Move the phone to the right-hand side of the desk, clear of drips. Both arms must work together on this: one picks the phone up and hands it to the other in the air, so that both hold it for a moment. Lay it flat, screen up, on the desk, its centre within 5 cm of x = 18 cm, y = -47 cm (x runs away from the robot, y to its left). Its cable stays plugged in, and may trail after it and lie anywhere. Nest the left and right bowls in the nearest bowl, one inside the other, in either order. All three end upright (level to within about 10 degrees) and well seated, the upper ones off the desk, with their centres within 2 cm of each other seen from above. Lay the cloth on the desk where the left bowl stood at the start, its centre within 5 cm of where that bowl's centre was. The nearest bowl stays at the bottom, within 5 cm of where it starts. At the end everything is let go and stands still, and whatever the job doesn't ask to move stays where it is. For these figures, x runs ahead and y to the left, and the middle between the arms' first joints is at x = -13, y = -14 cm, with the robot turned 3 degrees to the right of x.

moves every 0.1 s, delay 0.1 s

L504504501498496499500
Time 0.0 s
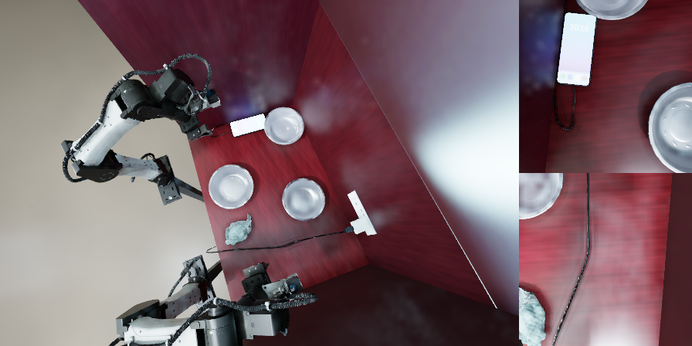C577 R511683212544587521542500409094 L457684334544588518539500408094

L508509501496492497500
L517518503492483494490
L525523503489476491490
L532525504488469487487
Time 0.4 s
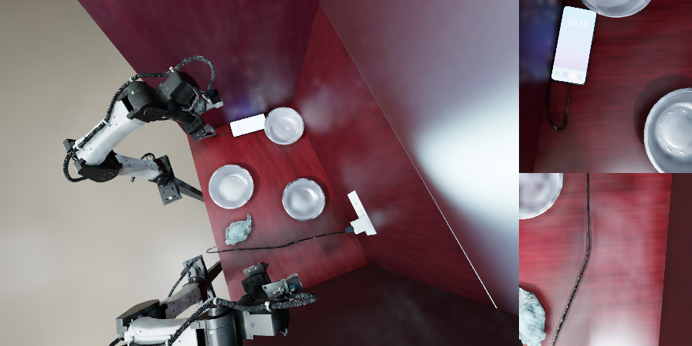C577 R511683212544587521542500409094 L459689335542589517547494412087

L536524507487464485492
L538523509487461483488
L540521511487460482491
L541523512486459482488
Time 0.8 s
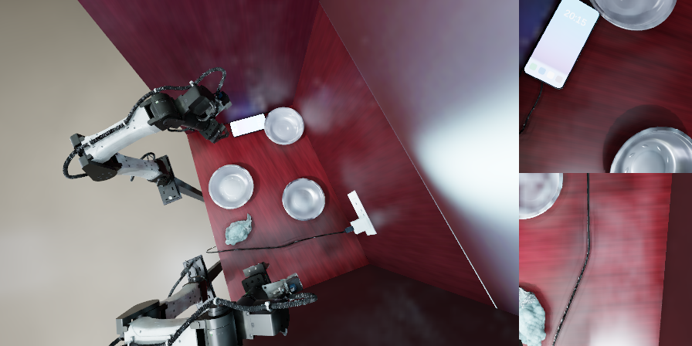C577 R511683212545587521542500409094 L468700334544588518570478432071

L542525513485458482492
L542527513485458483488
L542527513485458483491
L542527513485458483493
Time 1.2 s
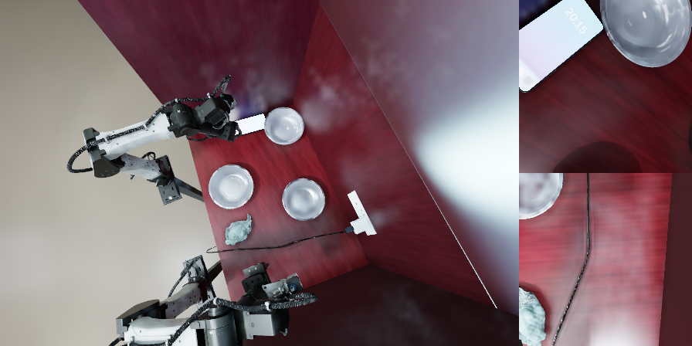C577 R511683212545587521542500409094 L479711336546586522586462467056

L541527513485458482500
L540528512485458483500
L539528511485458483500
L536525511486461484500
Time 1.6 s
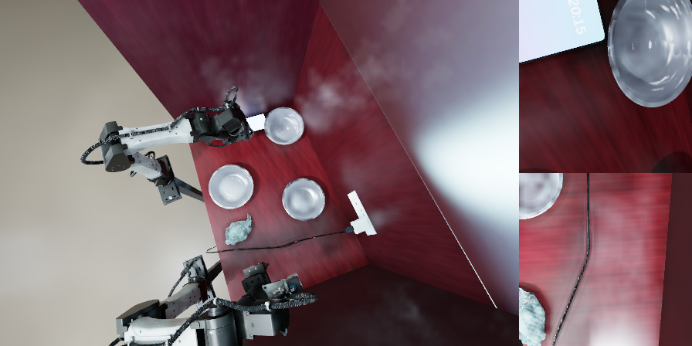C577 R511683212545587521542500409094 L490722338547584527586450508051

L531524510487464485500
L523516509491471488500
L518511508494477490500
L511503506497485493500
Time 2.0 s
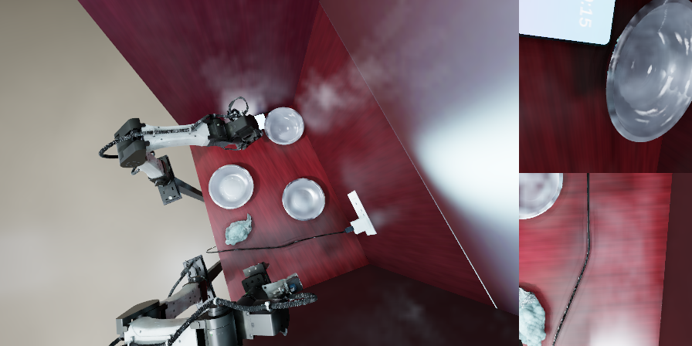C577 R511683212545587521542500409094 L498731340546583531573444540051

L508499505499490495500
L505498504500494497500
L504499503501496499500
L503499502
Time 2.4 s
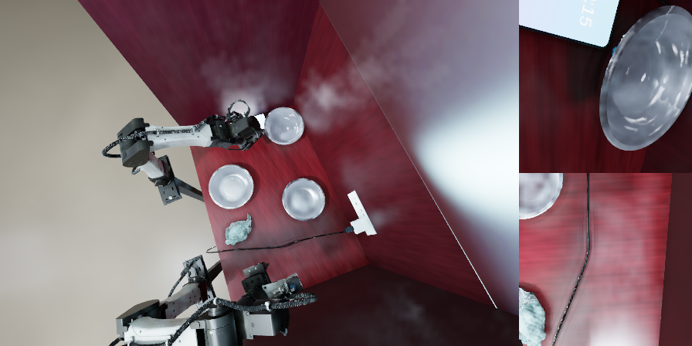C577 R511683212545587521542500409094 L500731341547582533566442548051

L503500502
L503498502
L503497502
L503496502
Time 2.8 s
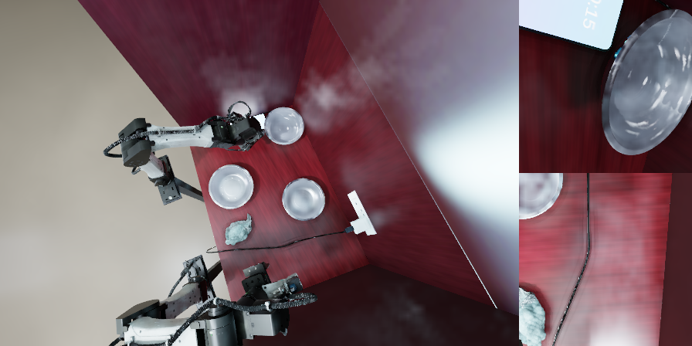C577 R511683212545587521542500409094 L500732341546582535566442549051

L502497501
hold
hold
hold
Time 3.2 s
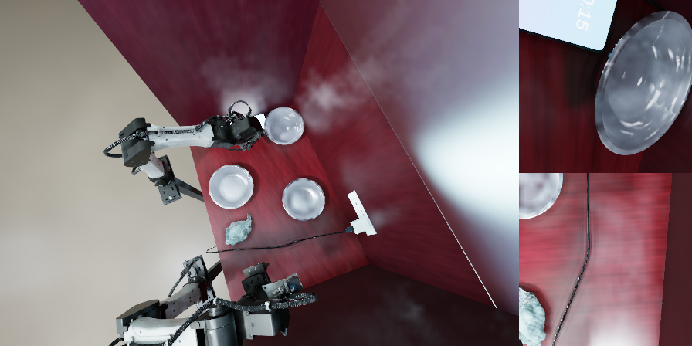C577 R511683212545587521542500409094 L500731342546581535565442549051

L508509502
L516518504
L525530508
L530536509
L530533510
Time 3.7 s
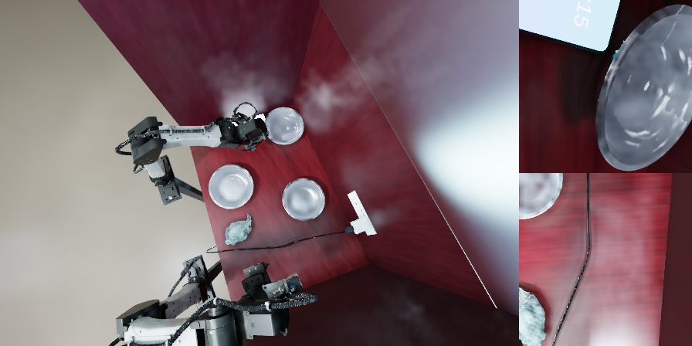C577 R511683212545587521542500409094 L505739343545582535566443549051

L527527510501501497500
L521520510501500496500
L517518510501501497500
L511511508
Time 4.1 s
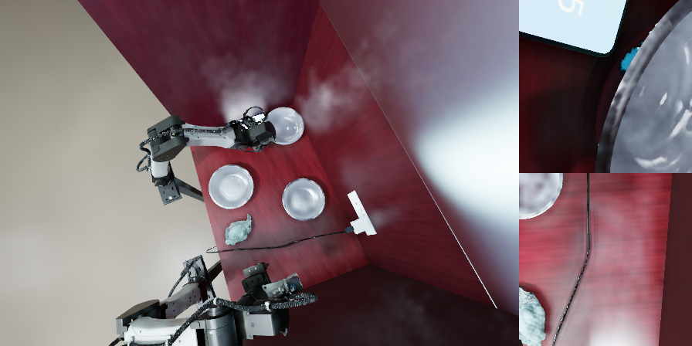C577 R511683212545587521542500409094 L513749345545582535566443549051

L506505505
L502499502
L501498502
L500499502500501499460
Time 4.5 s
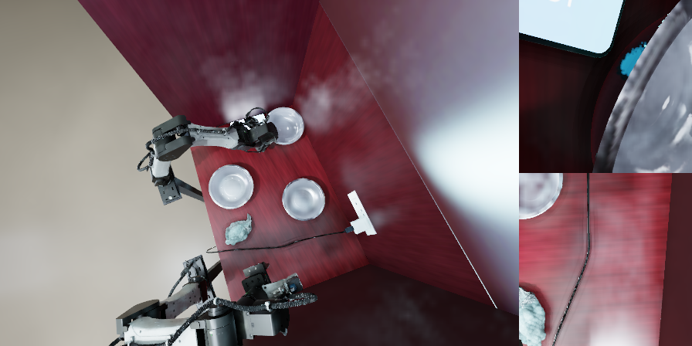C577 R511683212545587521542500409094 L515752346546581535565442549051

L500499502500501499460
L500499501500501500468
L498501500499501501487
L497502500499501501488
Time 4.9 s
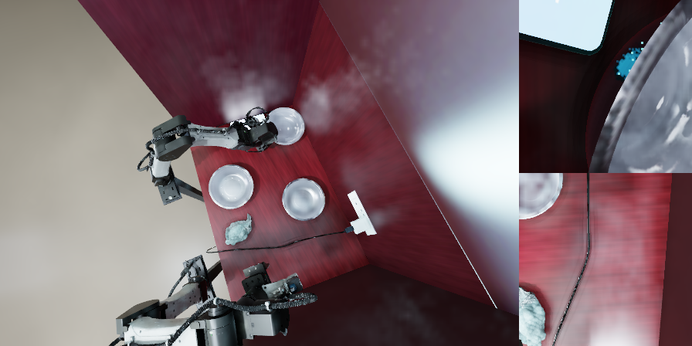C577 R511683212545587521542500409094 L516751346548580536564441548012

L497502500499501501488
L497502500499501501488
R501505506503504501500 L496488499
R501510512505508502500 L494475497499502501490
R503521523510517504489 L479461484499508501490
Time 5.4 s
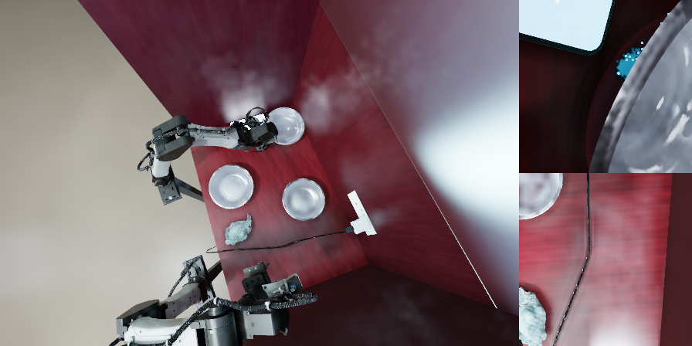C577 R511684212544587521541501409094 L516751347547581536565441548012

R505526531514524504489 L464448471499513501490
R507529537518531503485 L449445456499519500490
R510528539521537502491 L443447449500521499490
R513526540523541501486 L440462444500524499490
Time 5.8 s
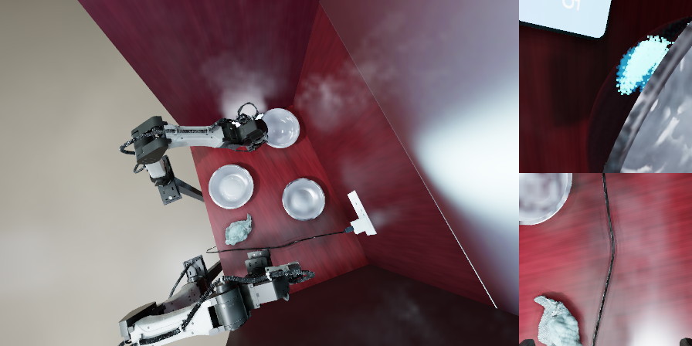C577 R510696223538590522524513404078 L505738340550581530570442541010

R516526541524543501491 L439476438500526500490
R517526542525543501486 L437489436499527501490
R518528543525543502490 L436496436499527501490
R518531544525543504489 L436499437499528500490
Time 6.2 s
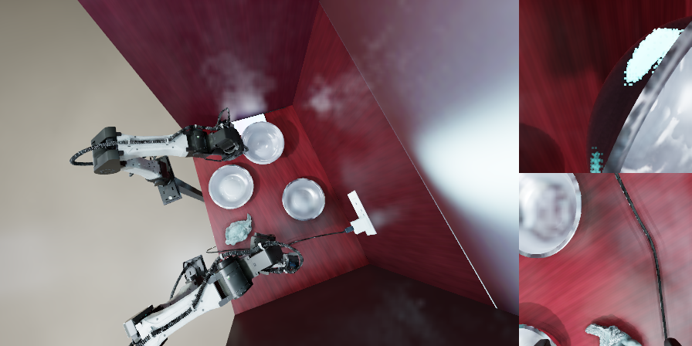C577 R510707236542588524488532406061 L485730323556581517578442523010

R518534545524543505494 L436500438499528500490
R517534545524543505500 L438505442499526500490
R517534545524543504500 L440510444498524501490
R516531540523540503500 L450515455498519502490
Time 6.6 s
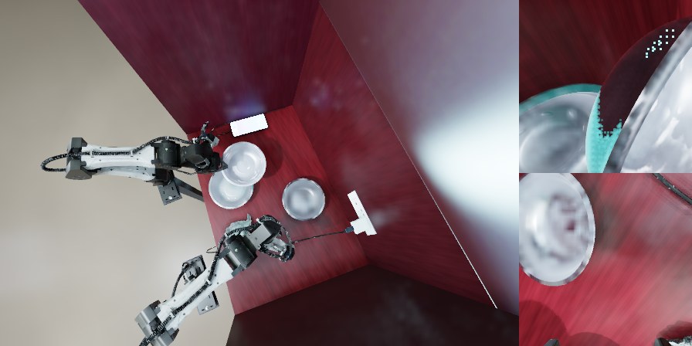C577 R512720251544586525453546424053 L465729305560580503580440501010

R515528536522538503500 L460516466498515502490
R513520527517531502500 L476512481499508502490
R511514520514524501500 L487508490499504501490
R508507511509516500500 L495503495
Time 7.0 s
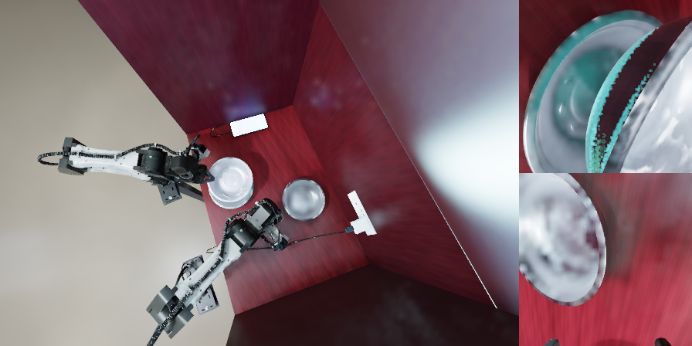C577 R515729262547584525430553452053 L454733295558581493580442489010

R506503505505510499500 L497502496
R504503501502506499500 L498501496
R502504500500504499500 L498501496
R501505499499503499500 L498501497
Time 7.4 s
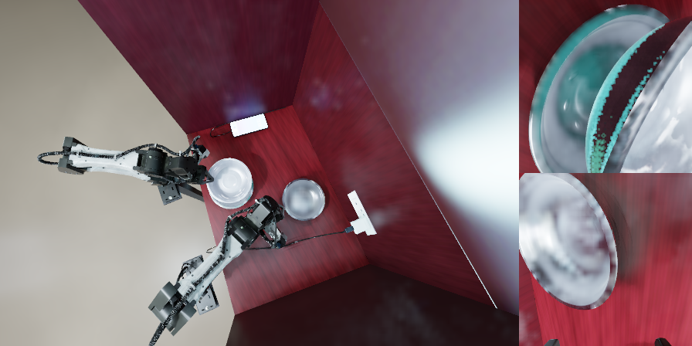C577 R516729264550583526427556462053 L453733294557582493581442488010

R501506499 L499500498
R500506499
R500504498
R500502499
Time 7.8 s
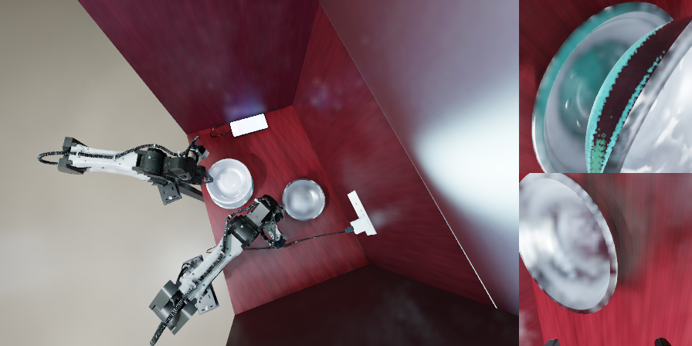C577 R517730264551582525426557464053 L453734294558581492580441488010

hold
hold
hold
hold
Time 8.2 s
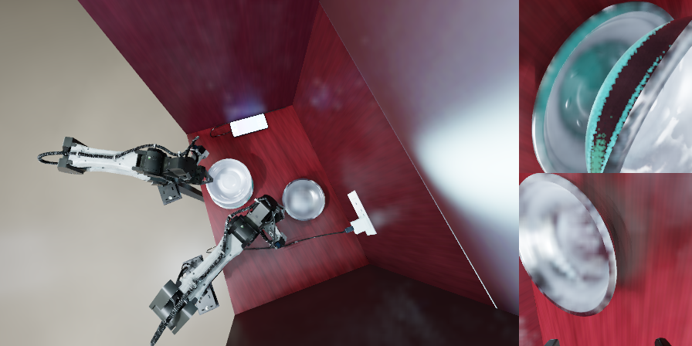C577 R517730264552582524426557464053 L453734294558581492580442489010

R506510503 L502509496
R513519506 L503519493
R522531509 L504524492
R529536511 L508522495
R530533510 L511516500501497496490
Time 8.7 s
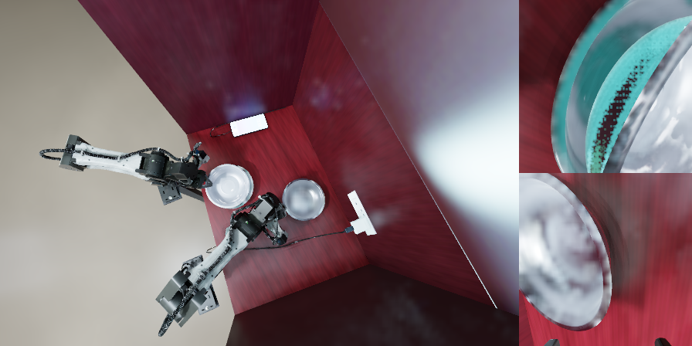C577 R520738266550583522425555463053 L451741290555583488582444487010

R528526511503498498500 L512514504502497495490
R523517513504497498500 L511508505502497496490
R520514514505497498500 L509503505502497497490
R514506512504497498500 L508498505502498497514
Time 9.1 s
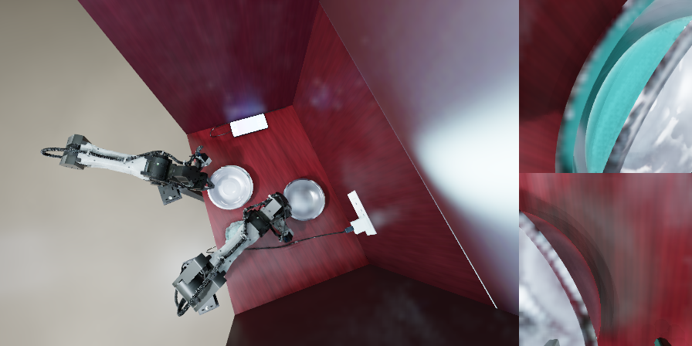C577 R526750267550584520424554463053 L452746289557582488581442488010

R511498511504497498500 L506498505502498498513
R509491509504497498500 L505499505502498498511
R507491508504497499500 L502502505503498500500
R506492507503497499500 L502501505503498500500
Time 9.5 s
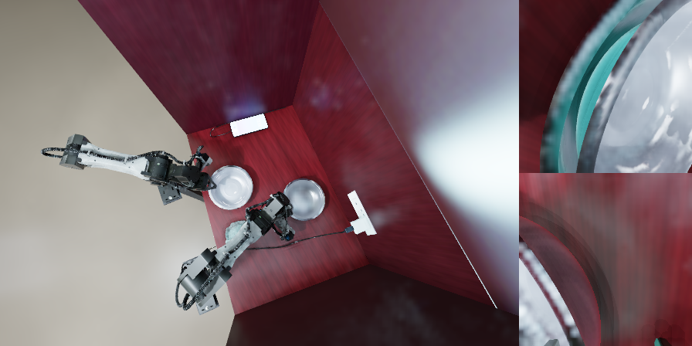C577 R528753268551583521425555464053 L453745289559580488579440489022

R506492507503497500500 L501501505
R506492506503497500500 L501501504
R505494504502498500500 L500501503
R501499502501499500460 L492491502
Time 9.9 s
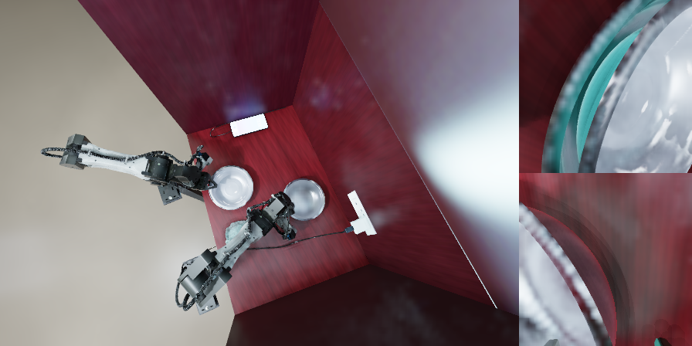C577 R529751269551583523426556464053 L454745290559580490579440489022

R499501501500499500460 L485480503
R499501501500500500466 L477471508502503503505
R499501500500500500486 L474463513504506504505
R499501500500500500493 L479470522508516509520
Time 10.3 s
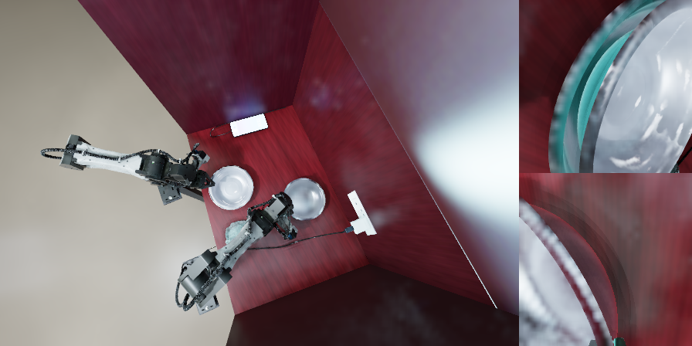C577 R529751270551583524426556463008 L452739292561579493578439489025

R499501500500500500493 L482483526512525514517
R499501500500500500493 L485495526514534518526
L488498520514542519517
R498487500 L492493518514546517526
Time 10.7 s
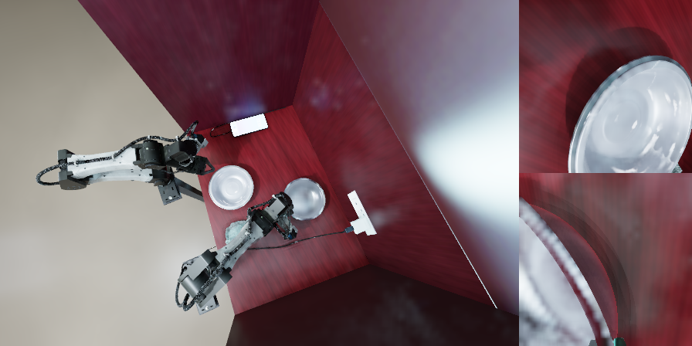C577 R529751270551583524426557463008 L450732307551586499583450473056

R496474500 L495488520514546514517
R479457501500493500493 L495487522514545513525
R462440502500487500493 L494487524513543513517
R441431505501480499493 L494488525514542514509
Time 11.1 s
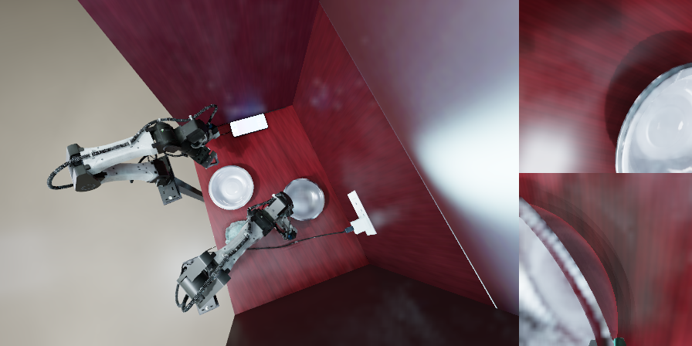C577 R527748269549584524426555461008 L452730318535594498573471438088

R427435506502476498493 L493489528514541515500
R415460502499472500493 L491490526514537515500
R410484497496471502493 L489491525512533515500
R409498497495470503493 L488493516509527513500
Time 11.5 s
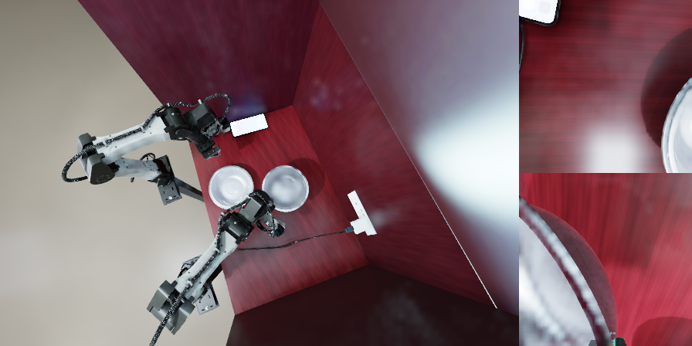C577 R507728274545580540440560447008 L454727329525597504548491413093

R410501498496470502493 L488495511506521512500
R416501499499472501493 L488497503502514509500
R421502499500473500493 L488498498499509507500
R439505498501479500493 L489498495497505505500
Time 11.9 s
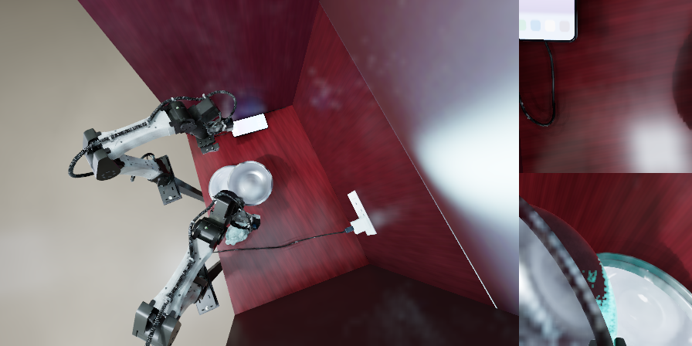C577 R478730275528583548460556428008 L454726334519598509531503405093

R454507498501484500493 L490497494496503505500
R476502498502492500493 L490497493496502504500
R490495500504496499493 L491497493496502504500
R498489502505499498493 L492498493496501504500
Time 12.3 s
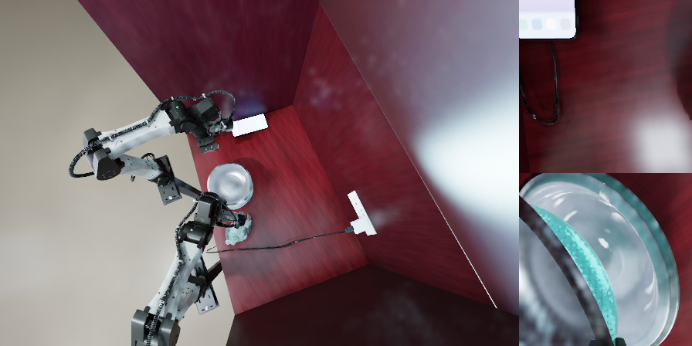C577 R464735274518585549471552420008 L453726334518598509529504404093

R499489502506499498493 L494499494496501503500
R499489502505499498493 L495500496497500502500
R499489502505499498493 L497501497
R499490503505499498493 L499501498
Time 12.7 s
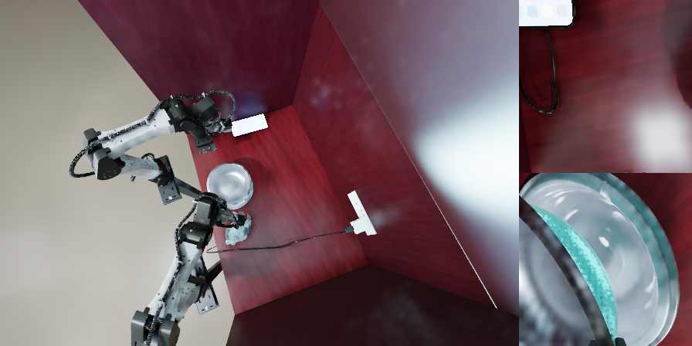C577 R464734274518585550472553420008 L451725334515599507528503404093

R499494502503499499493 L501500498
L502500499
L502500499
L502500499
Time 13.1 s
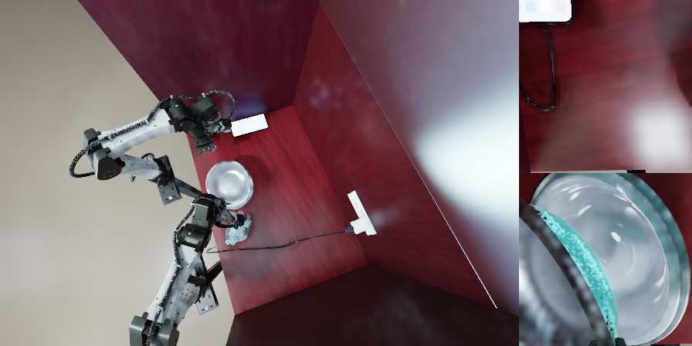C577 R463732275519583553473556422008 L451725333514599507528503404093

L502500499
L502500499
hold
hold
hold
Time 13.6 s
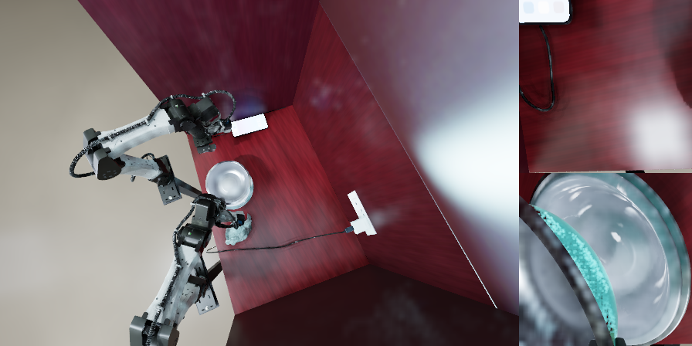C577 R463732275519583553473556422008 L451725333515599506528502404093

R501511500
R501521500
R502527499
R503528501
R503525504
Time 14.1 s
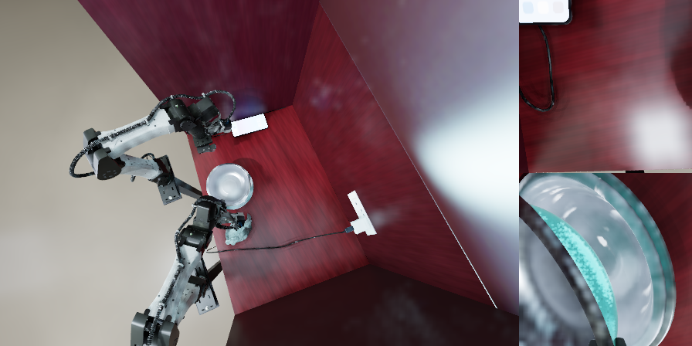C577 R463738273519583553474556421008 L451725333515599506528502404093

R502523505
R502515505
R503508505
R503503505501501500516
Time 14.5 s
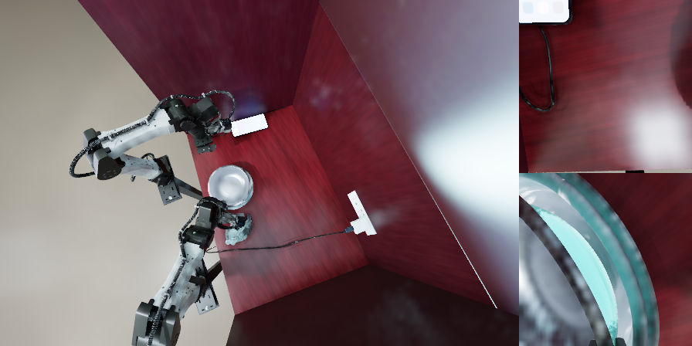C577 R463744273519583553474556421008 L451725333515599506528502404093

R502503503500501500516
R501505501499501501513
R502506499
R501506499
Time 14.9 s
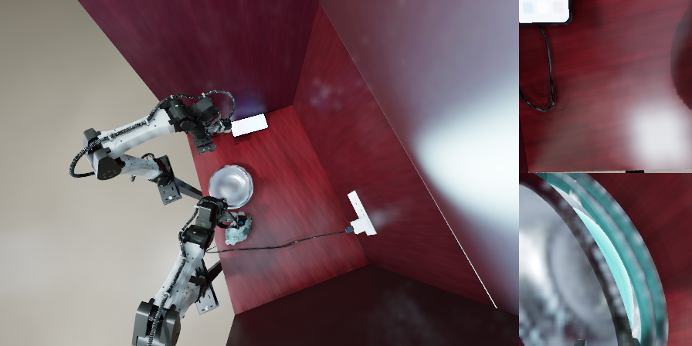C577 R463743275519581555474558423023 L451725333515599506528502404093

R500505499
R500505498
R499505497
R497494490497500501500
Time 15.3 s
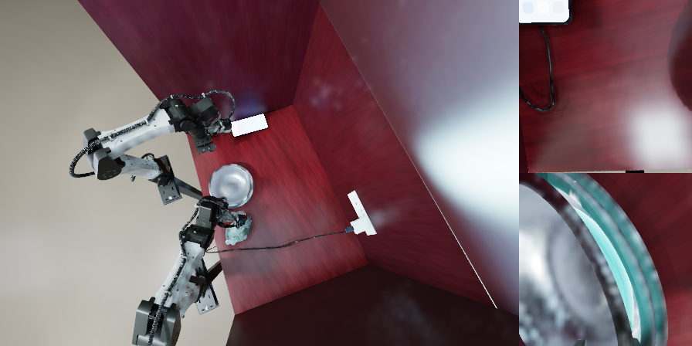C577 R464743275519581555474559423023 L451725333515599506528502404093

R495483483497501501500
R494471472495497500500
R495460465494494498500
R500464460489485494516 L508504506501500501487
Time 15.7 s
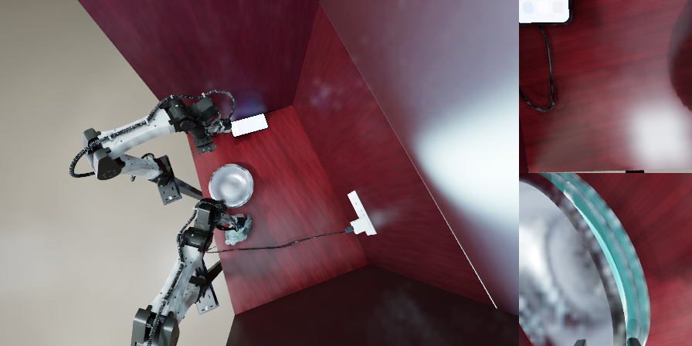C577 R463739272519582554475558422023 L451725333515599506528502404093

R504477455482477491516 L518508512501500501487
R505491449476470489521 L534515524502500503465
R504494447474466488513 L547518533504499502471
R503492447475463488518 L558521541506500502460
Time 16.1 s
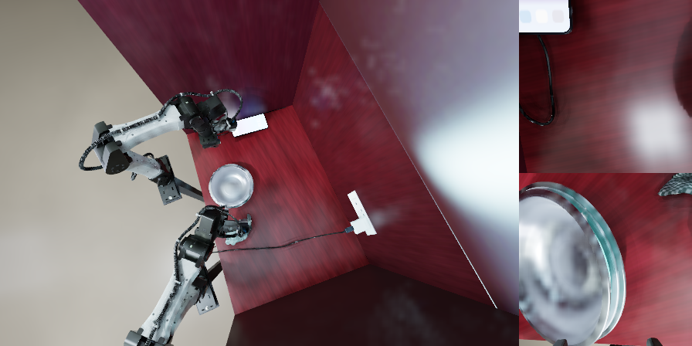C577 R467732262518586547494549413047 L456730337511599503528500404060

R503488449476461488512 L562522544507500502467
R503487449476461488510 L564522547508499503460
R502487449476461488505 L563523547508499504475
R501488450477463488500 L556522543508499505494
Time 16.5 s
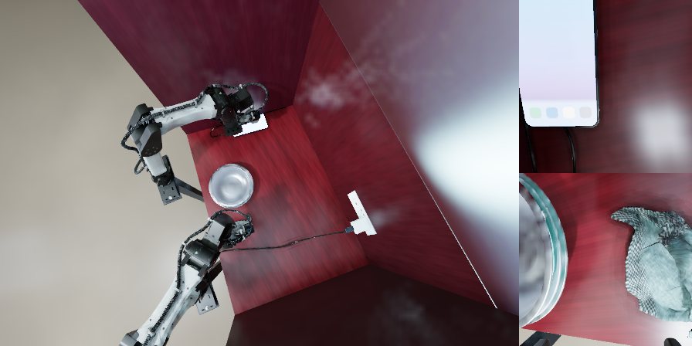C577 R471729249516593533528528408064 L477738350508600505528503404003

R502488452478465488500 L548521538507499506500
R502489459481472490500 L532517527505499506500
R502489466484478491500 L518513518503499507500
R500490475489486494500 L502508507502500508500
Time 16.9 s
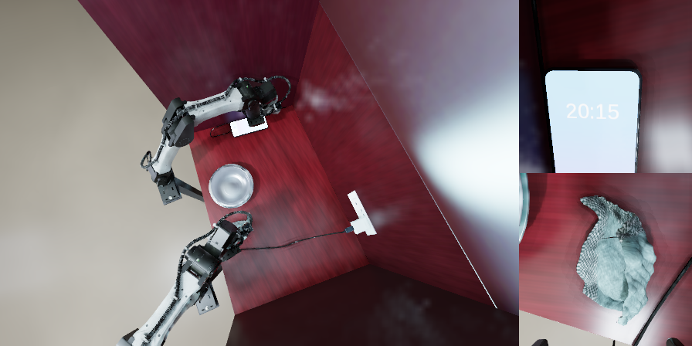C577 R473728240517596523557510418066 L497745363509599512529509405000

R499491480492491496500 L494505501501500508500
R499491484495496497500 L490504498501500507500
R499491487496498497500 L491504497501500507500
R499491488497499498500 L492504498501500506500
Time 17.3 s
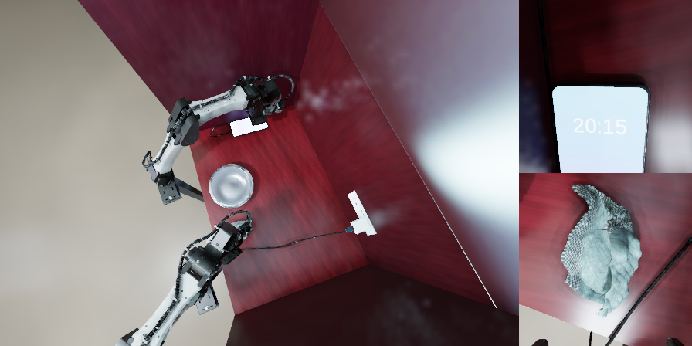C577 R474728237517597519564504423066 L498745365507599512529509405000

R499491488497499498500 L492504498501500506500
R499492490497500498500 L494504499501500505500
R498496492 L496503500501500503500
R498500495 L498502500
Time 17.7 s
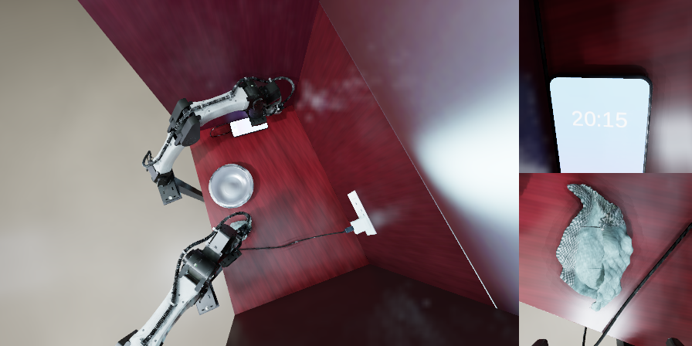C577 R474725235519596518565502424066 L497746364503599513528511405000

R499501497
hold
hold
hold
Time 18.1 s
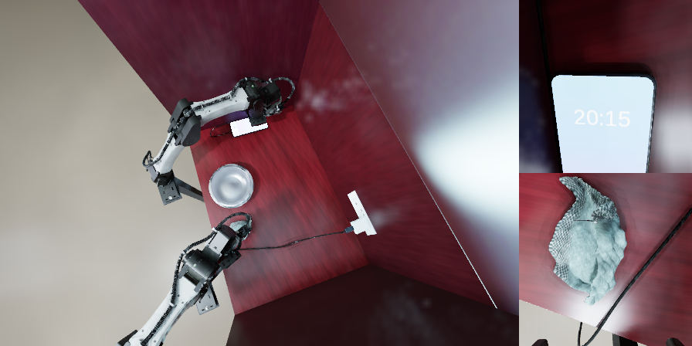C577 R474725234519597516565500424066 L496746364502599513528512405000

hold
L500509501
L501519503
L503527505
L506531508
L506526508
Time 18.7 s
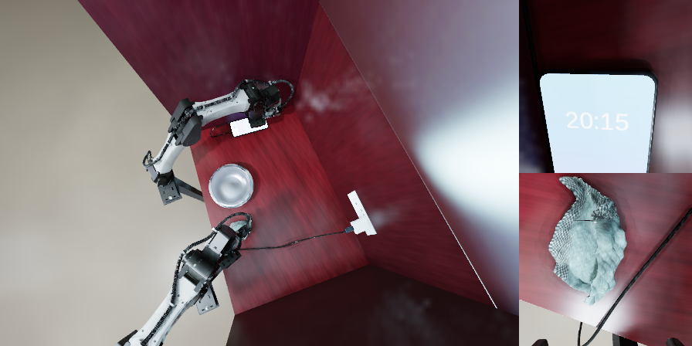C577 R474725234519597516565500424066 L495750364500599512528512405000

L505518508
L505510507
L505508506
L503510505
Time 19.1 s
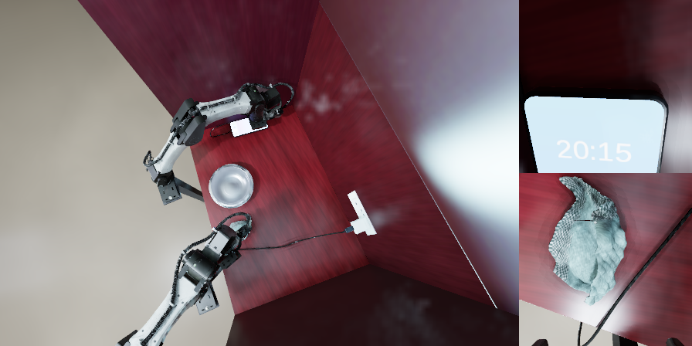C577 R474725234519597516565500424066 L496755364501599513528512405000

L502511505
L504511496
L507511488
L508511480
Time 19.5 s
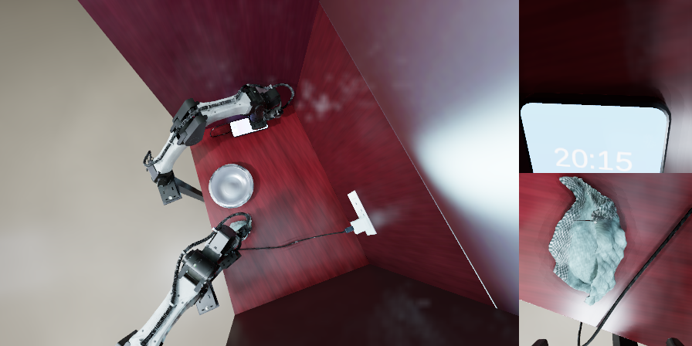C577 R474725234519597516565500424066 L496757364501599513528512405000

L511508475
L512508469498499498500
L512508465496500498500
L509508471495500498500
